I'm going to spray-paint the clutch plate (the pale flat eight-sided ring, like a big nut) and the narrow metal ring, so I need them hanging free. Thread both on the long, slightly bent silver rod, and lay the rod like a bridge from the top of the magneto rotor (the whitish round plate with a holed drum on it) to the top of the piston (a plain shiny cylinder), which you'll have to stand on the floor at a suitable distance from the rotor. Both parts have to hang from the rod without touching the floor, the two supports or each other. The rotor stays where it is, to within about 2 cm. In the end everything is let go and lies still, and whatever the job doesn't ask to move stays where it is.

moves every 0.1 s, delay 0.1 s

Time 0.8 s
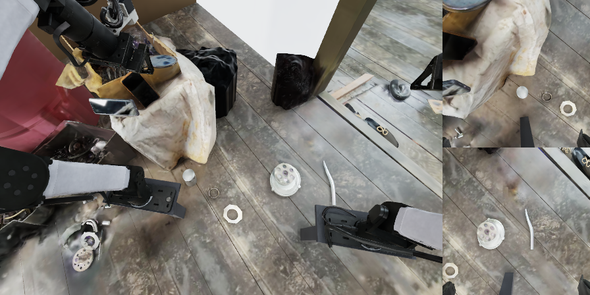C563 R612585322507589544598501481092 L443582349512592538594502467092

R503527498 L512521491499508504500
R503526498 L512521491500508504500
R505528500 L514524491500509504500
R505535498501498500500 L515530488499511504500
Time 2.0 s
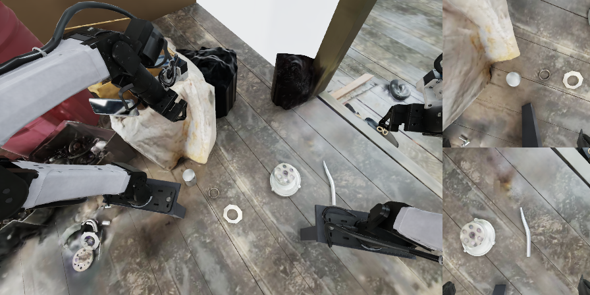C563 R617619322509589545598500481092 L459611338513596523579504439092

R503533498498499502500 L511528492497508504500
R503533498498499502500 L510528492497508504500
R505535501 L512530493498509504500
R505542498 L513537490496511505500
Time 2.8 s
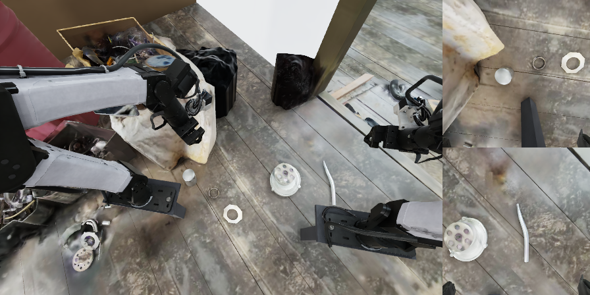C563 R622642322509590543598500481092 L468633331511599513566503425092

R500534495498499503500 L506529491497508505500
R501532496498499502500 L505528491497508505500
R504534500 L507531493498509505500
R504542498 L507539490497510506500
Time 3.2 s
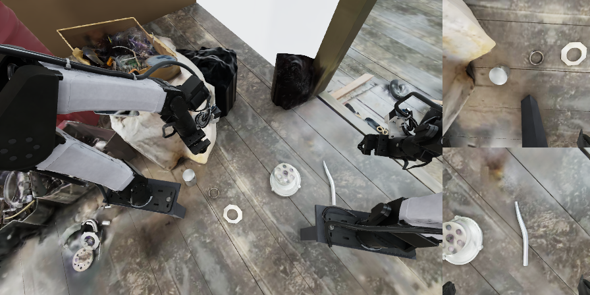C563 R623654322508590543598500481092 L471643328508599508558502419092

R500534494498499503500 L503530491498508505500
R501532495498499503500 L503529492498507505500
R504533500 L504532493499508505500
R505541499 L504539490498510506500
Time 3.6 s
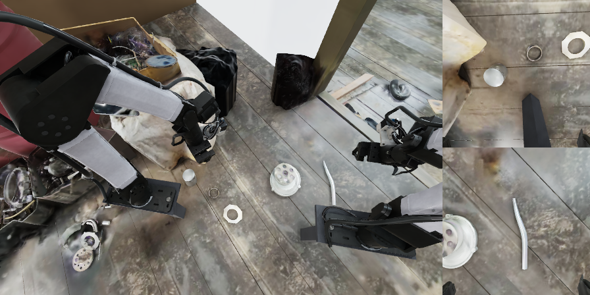C563 R625666321508591541598500481092 L474655325504600504551502414092

R504531500 L500530491498508506500
R507529503 L500530492498508506500
R511530509502498499500 L502533494499508505500
R511538507 L501540491498509506500
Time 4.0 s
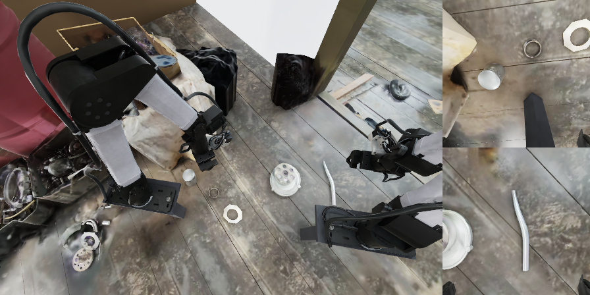C563 R625679320506592539598501481092 L475666322499600501544502410092

R507529504 L501529493499507505500
R506529503 L501529495500507505500
R509532506 L505532498501508504500
R508540504 L503539496500509506500
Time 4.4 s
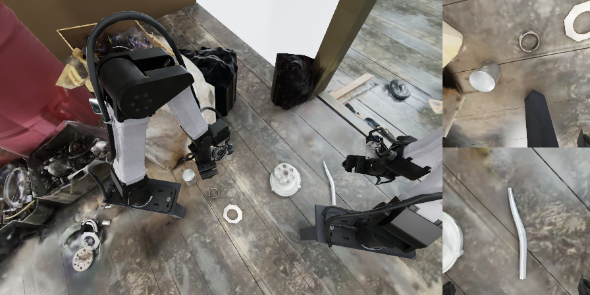C563 R627690320507592539598500482092 L474678318493600498537501407092

R504531501 L503530498500507505500
R504530501500499501488 L504530500501507504500
R506532504502499500488 L506534501501508504500
R506540502502499500494 L504540497500509505500
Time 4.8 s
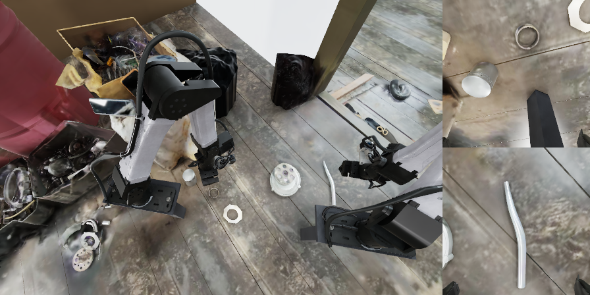C563 R628702319506592538598501482083 L474689315486599497530501405092

R502532499 L502531497500507504500
R501531498501499501485 L503531498501507504500
R503533501502499500485 L505535498501508504500
R502540499502499500493 L504541496501509505500
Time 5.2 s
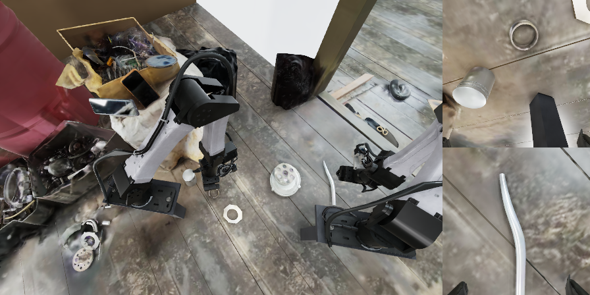C563 R629714319506592538598501482069 L474701313480598496523501403092

R499532497 L501532497500507505500
R499529497501499501492 L502529498501507504500
R502528501502499500492 L504530500501507503500
R503520502 L502536496500508505500
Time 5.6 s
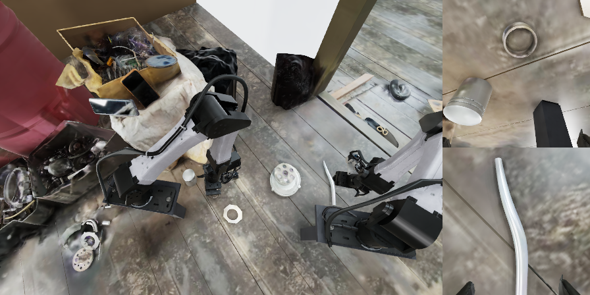C563 R628725317506593537598501482060 L474712311475597497516501401092

R500511500 L499537494500508506500
R501503502 L500534495500508505500
R503501504 L499527496500507504500
R502501503 L499522498500505504500
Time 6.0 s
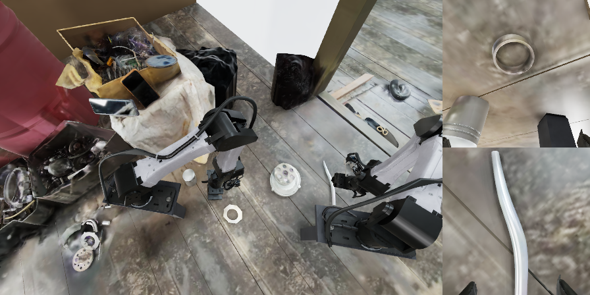C563 R628729316506593537598501483059 L474724308471596498508500400092

R502501503 L498518498500504504500
R501501502 L499515499500504503500
L498513499500504502500
L498511499500504502500
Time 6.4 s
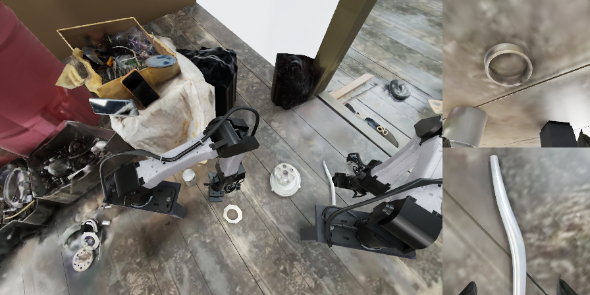C563 R629729317506592538599501483059 L474730307468595498505500400092

L498510499500503503500
L498510499500503503500
L499511499501503502500
L498508499501503502500
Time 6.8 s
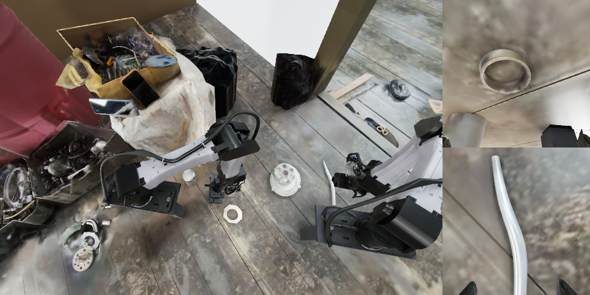C563 R629729317505592539599501483059 L475733307467594498503499400092

L497505499501502502500
L497503501
L498502501
L498502501
L498502501
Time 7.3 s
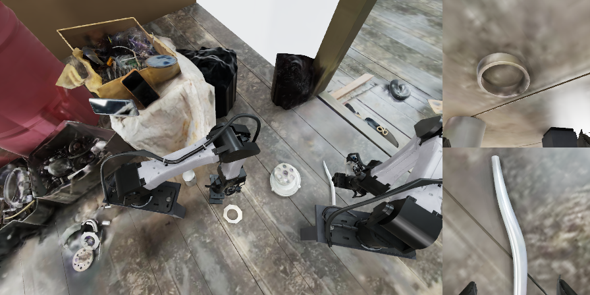C563 R629729317505592539599501483059 L474734306466594499502499400092

L498502501
L498501500
hold
hold
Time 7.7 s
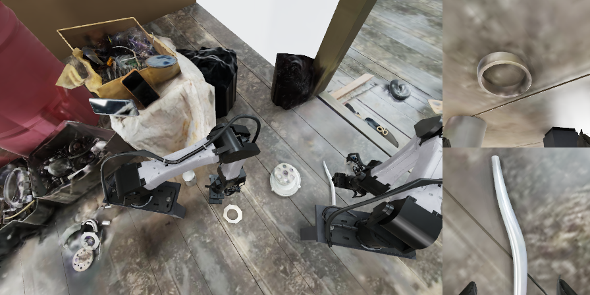C563 R629729317505592539599501483059 L474734307465594500501500400092

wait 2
R500506498499500500500 L500506501
R500512496497500500500 L499512502
R499525490494500501500 L498524503
R498535486491500502500 L498532504
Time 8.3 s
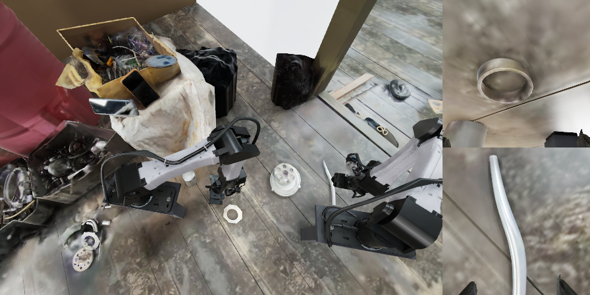C563 R629732317505592538599502483059 L474737307465594500501500400092

R498541483490500501500 L498538505
R499529486492500500500 L499526505
R501525491494500499500 L500513505
R504525495495500499500 L502503504
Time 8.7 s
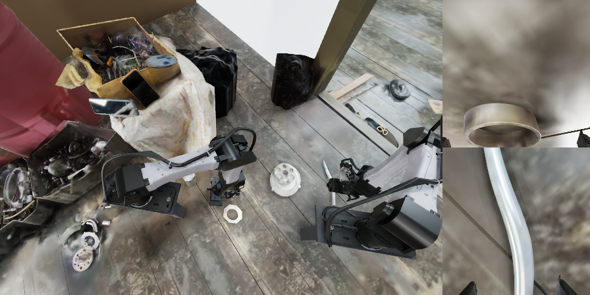C563 R628743313502595531599503483059 L473748307464593500500500400092

R504519497496500498500 L504501505
R501510495497500499500 L502501504
R501504496 L501502504
R501503498 L500502503
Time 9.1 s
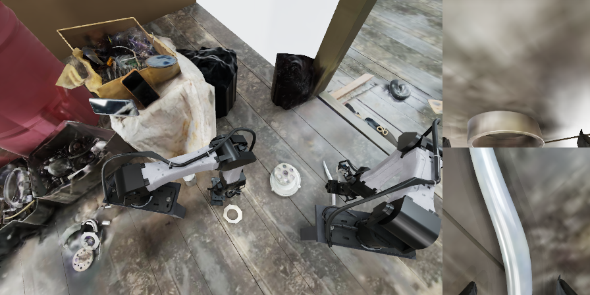C563 R628749313503596529599502483059 L474749308465594500500500400092

R501503498 L499501502
R500503496 L499500502
R499503496497500500488 L500501503499500500487
R500503496497500500488 L500501503499500500487
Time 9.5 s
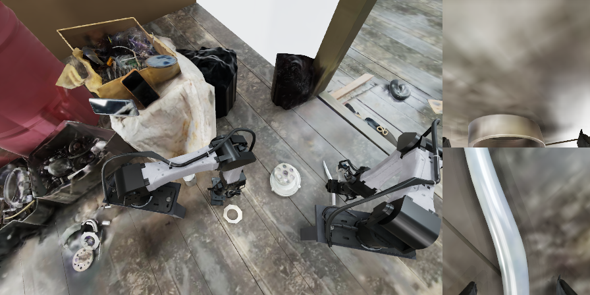C563 R629749314503596529599502483055 L474749308465594500500500400089

R500503496498500500460 L501501503500500499460
R500502496498500499460 L500501501500500500460
R499502496498500500472 L500500500500500500460
R499502495498500499480 L500500500500500500460
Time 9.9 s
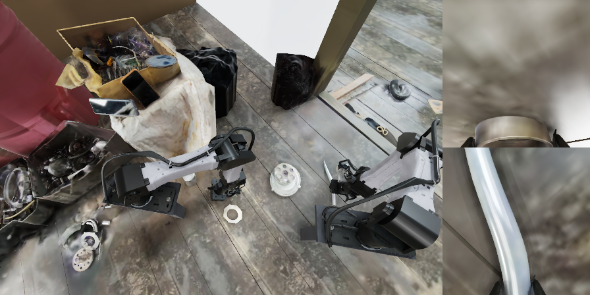C563 R629749314503596529599502483021 L474749308465594500500500400054

R499502496498500499480 L500500500500500500460
R499502496498500499480 L500500500500500500460
R497494496 L500493500501500499490
R496486496 L500485500502500498490
R491475498498496500490 L507474500506501496490
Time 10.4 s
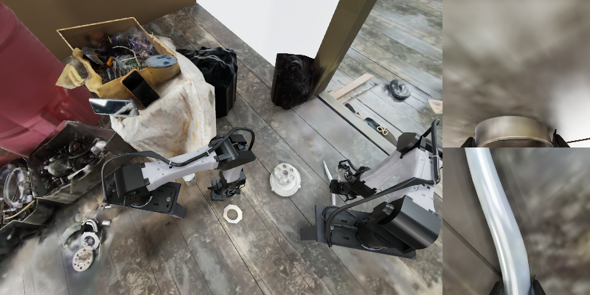C563 R629749313503596529599502483021 L473749308465594500500500400054

R489464503499492500490 L519464503510502494490
R493457515502488498490 L538463507516503489490
R495454526506484497490 L548465508519503486490
R494455528507482496490 L547470504521502486490
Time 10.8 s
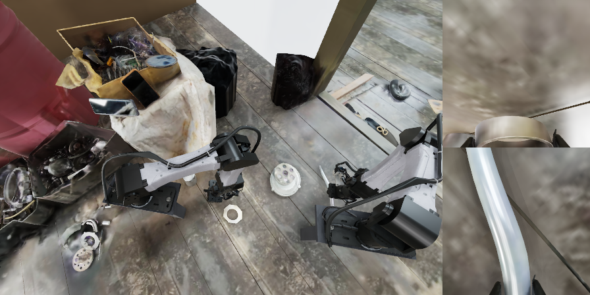C563 R621742306499598522599504489021 L474741306469595509495508400054

R489457525507480497490 L542472501521501487490
R483460521506478499490 L541474500522501487490
R480461520506477500490 L544472501523501486490
R480461521507476500490 L547471502524501484490
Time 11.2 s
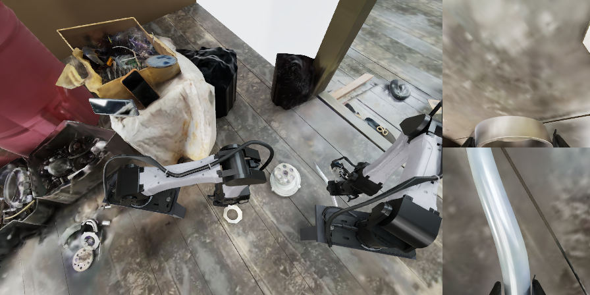C563 R617732308497598522600502508021 L483735305480594529490527404054

R479461522507476501490 L549470502524501483490
R478464521507475501490 L549469502524501483490
R477466520507475502490 L549468501524501482490
R476469518506474502490 L551467500524501481490
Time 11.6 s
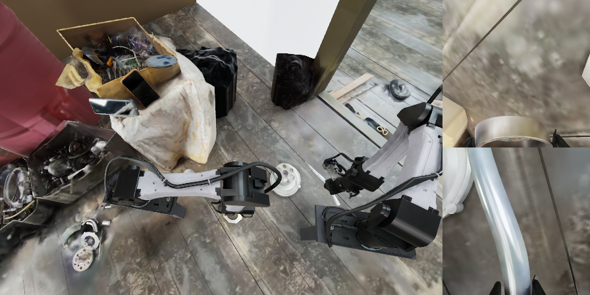C563 R610724309491597521595502530021 L492730303492587549488548413054

R476472516506473502490 L554466499524501480490
R477474517506472502490 L557465498524502479490
R477476517506471503490 L554464498524502480490
R476477517506470503490 L551464497524503481490
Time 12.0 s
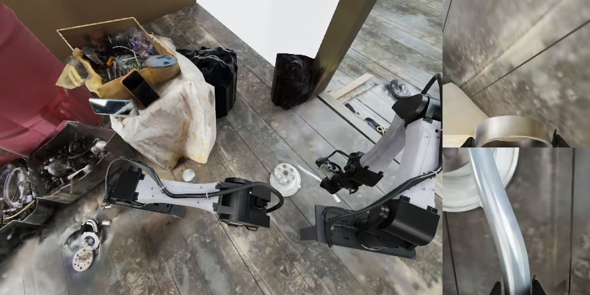C563 R603719310485597517584503554021 L504725302507574567491567426054

R476478517507470503490 L547464496524503481490
R475478517507470503490 L543466496524503482490
R475478515507470503490 L539468496524504483490
R474478514506470503490 L535471498524504484490
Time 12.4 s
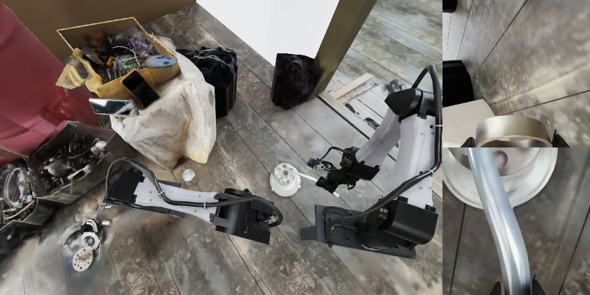C563 R597716311480597512565504576021 L518717300521557580500581442054

R474478514506470504490 L530472500524503487490
R474479515506470504490 L531473502522503488490
R475479516507471504490 L533473503521504489490
R482482518507479504490 L523478503516503494490
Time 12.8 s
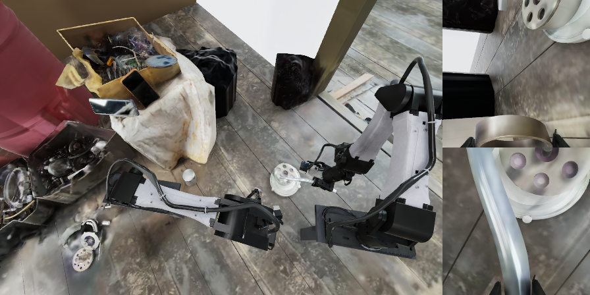C563 R590713310476597504540506591021 L529712299532537587512590458054

R481482519507479504490 L508484503513501501490
R479481518507477504490 L500490502508500502490
R476480519507475504490 L501493500505500500490
R478481520507477504490 L502493500504499498490
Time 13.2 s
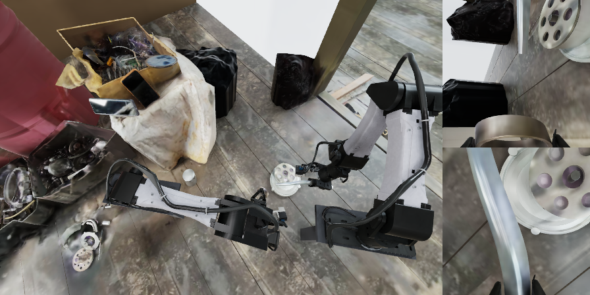C563 R585711309474597498518507598021 L533709300535528589511593466054

R481482520507480504490 L502494500503499498490
R486484520507487504490 L502495499502499497490
R487485519507489504490 L502497499
R486485517506489504490 L501498499
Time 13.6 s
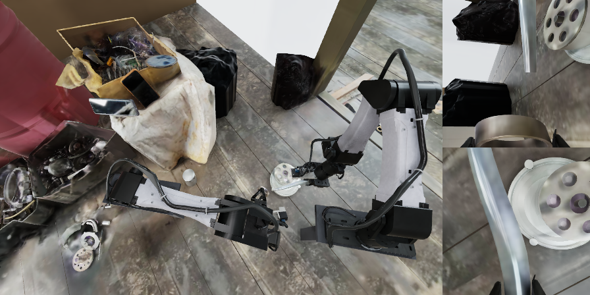C563 R582709309474596494500507600021 L533707300534525590512594469054

R484484517505487504490
R484484517505487504490
R485484519506488504490
R488485519506492504490
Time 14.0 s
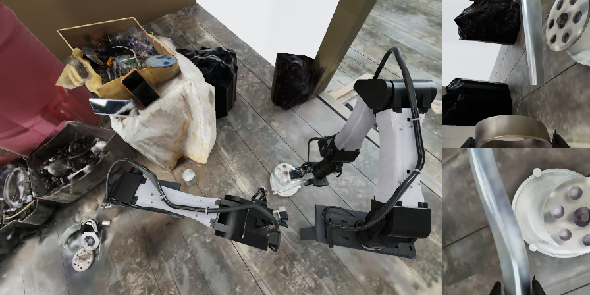C563 R579709309474596490489507599021 L533707300534525591513594469054

R490486518506495504490
R491487517505497504490
R492487516505498504490
R492487516505498504490
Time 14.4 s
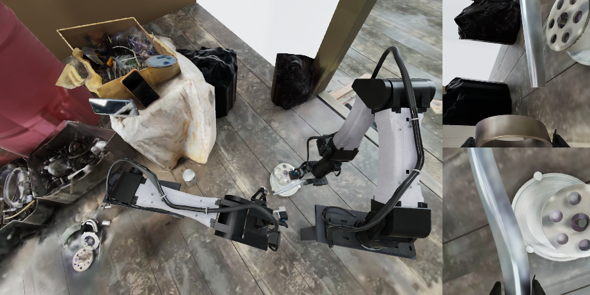C563 R579708310474596490485507599021 L533707300534525591514594469054

R491487516505498504490
R492489514504499503490
R494494507502499503490
R497498500
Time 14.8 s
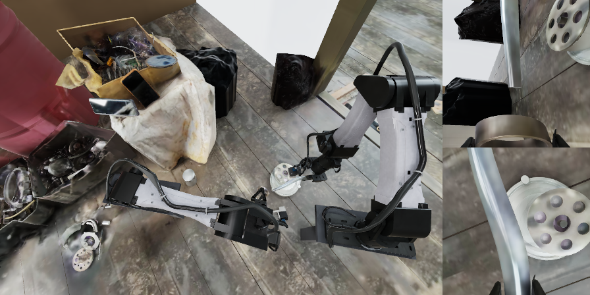C563 R577705314473596494483502598021 L533707300534525591514594469054

hold
hold
hold
hold
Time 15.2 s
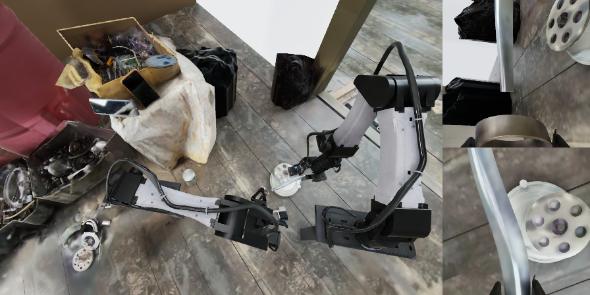C563 R576705314471596494482501598021 L533707300534525591514594469054

L510497499
L519494498500501501490
L527492500
L529492502
L535494509
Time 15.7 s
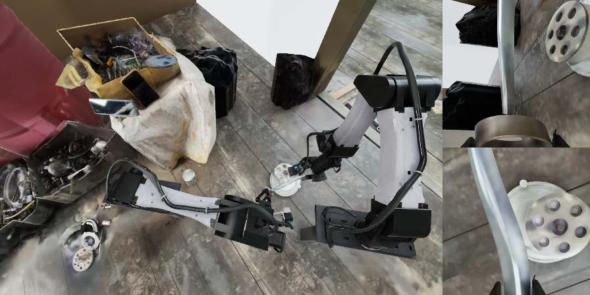C563 R576705314471596494482501598021 L539705299535524590514594469054

L540496515
L541499518500501503490
L524503513500502505490
L520506512500503506490
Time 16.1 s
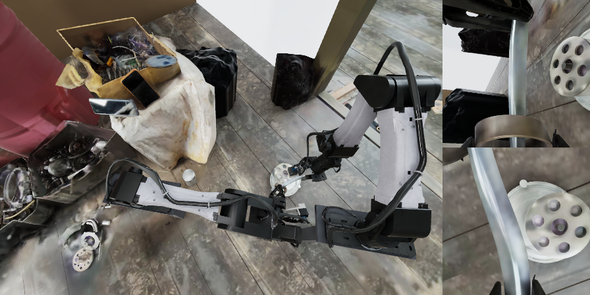C563 R576705314471596494482501598021 L552702302535523591518593469054

L523506512500503505490
L528506515500502504490
L530504518500501504490
L525505515499502504490
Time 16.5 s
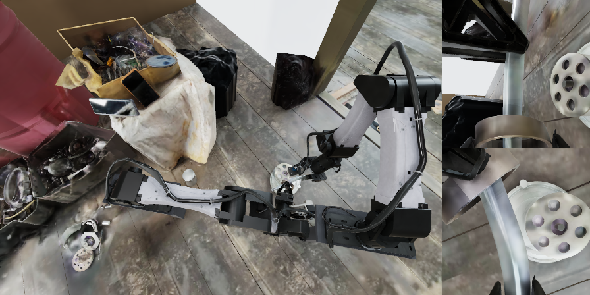C563 R576705314471596494482501598021 L560703306535523591516594470054

L520507512499502504490
L512509508499502504490
L506510505499502503490
L503508504499502503490
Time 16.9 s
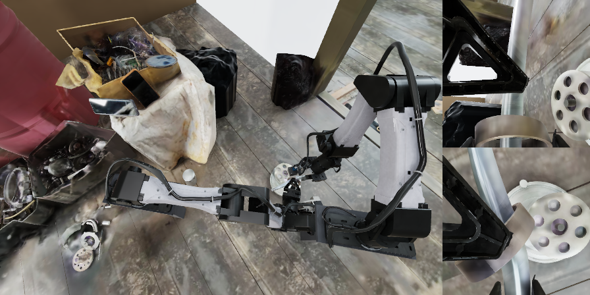C563 R576705314471596494482501598021 L566704309535524591515594469054

L502506503
L502504503
L502504503
L502504503499501501520
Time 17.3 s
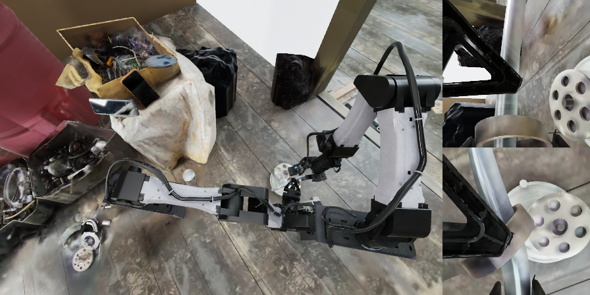C563 R576705314471596494482501598021 L567705309535524590513594469054

L502504504499501501520
L500504503499501501516
L500503502
L500502500
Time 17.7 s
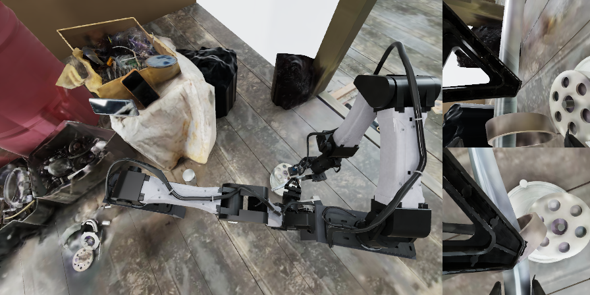C563 R576705314471596494482501598021 L567705310535525590513594469072

L500502499
L495499489
L490496479
L483495474498500502500
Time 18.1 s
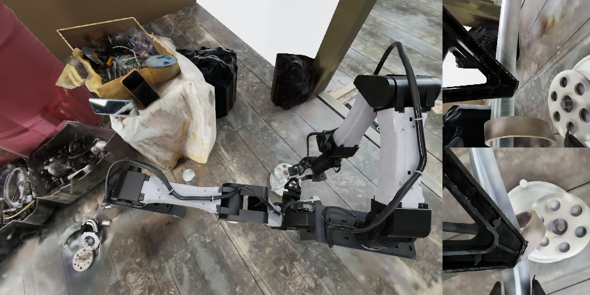C563 R576705314471596494482501598021 L566707310535526590510594468072

L486486469497501501500
L492476471494501498500
L493477472491503498500
L490481477488503500500
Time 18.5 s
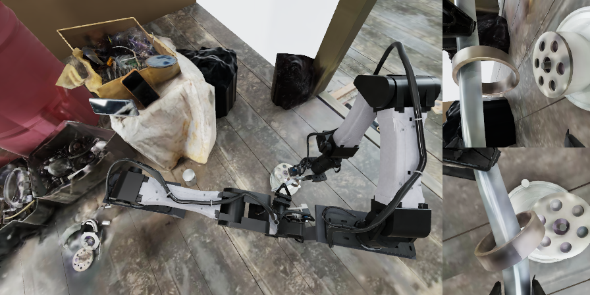C563 R576705313472596493482502598021 L555710303533532589497594467072

L486486480486504504500
L484489480485504506500
L484491479484505507500
L484493478484505508500
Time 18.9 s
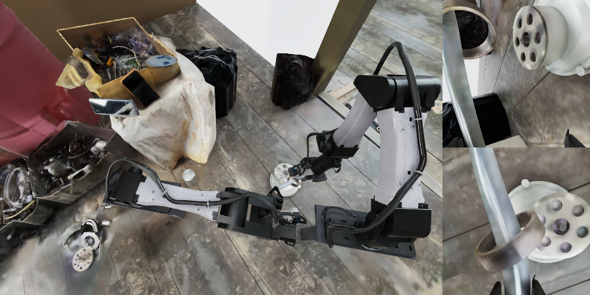C563 R576705313472596493482502598021 L544711299531546583484589456072

L483493478484505508500
L482494478484506509500
L480496477484506510500
L481497477484506511500
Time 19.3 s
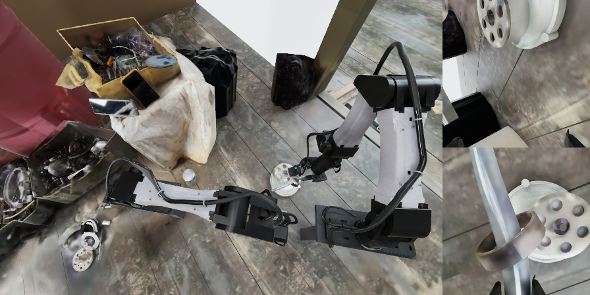C563 R577705313472596493482502598021 L533714296527562574470578446072

L482496477484507511500
L483497477484507511500
L481499477485507512500
L481501477485508513500
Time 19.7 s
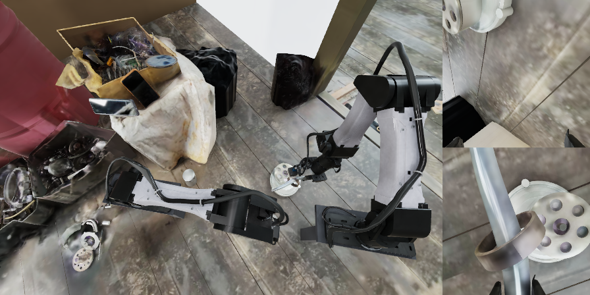C563 R577705313472596493482502598021 L523717292519575563456564437072

L481502477484508513500
L481502478484508514500
L481502478484508514500
L481503479484508513500
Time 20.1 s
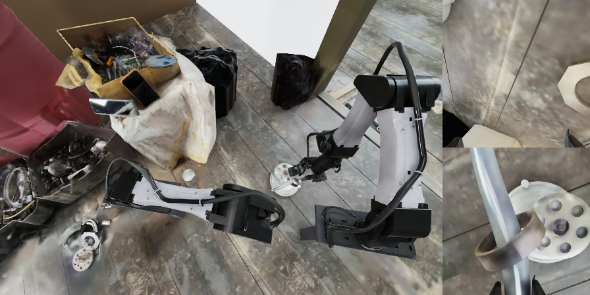C563 R576705314471596493482502598021 L512722288509586551443546432072

L479504479484508513500
L477506480484507514500
L474508482485507515500
L481505487489505511500
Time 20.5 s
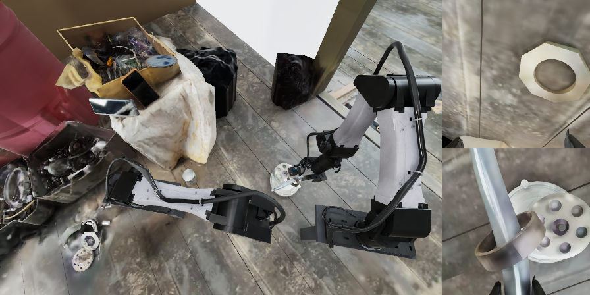C563 R576705314471596493482502598021 L505725283499593537432527431072

L479508490490504511500
L477511492491504511500
L477513492492504510500
L484508493494503507500
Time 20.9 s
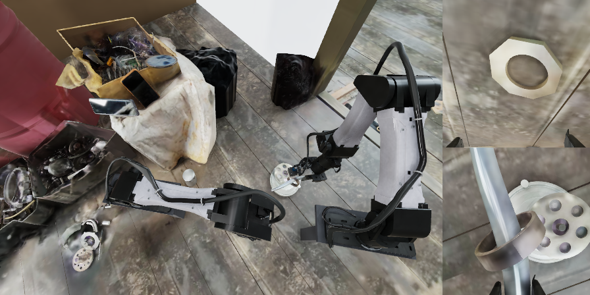C563 R576705314471596493482502598021 L499728280491595529427514432072

L488506494495502506500
L492506495496502505500
L491507495496502505500
L489507496496501505500
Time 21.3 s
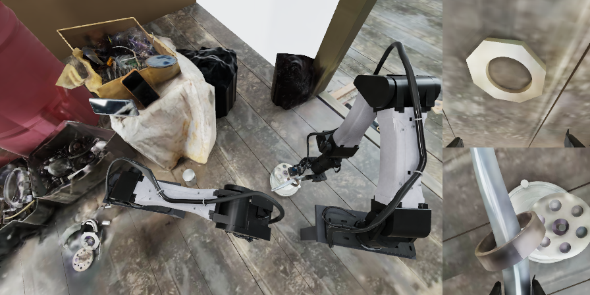C563 R576705314471596493482502598021 L497731279487596525425507434072

L489506497497501505500
L491505497497501504500
L491505497497501504500
L493503497497501504500
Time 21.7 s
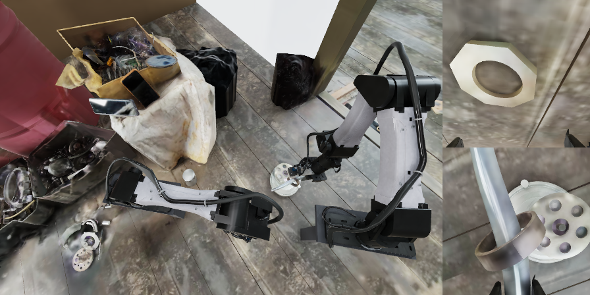C563 R576705314471596493482502598021 L495734278484596524424504435072

L494501498498500503500
L496499498
L496498499
L496498499
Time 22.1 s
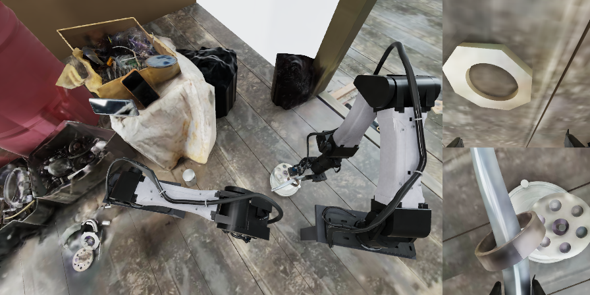C563 R576705314471596493482502598021 L494735278483596522424502435072

L496498499
L496498499
L497499499
L498499500
L499499500
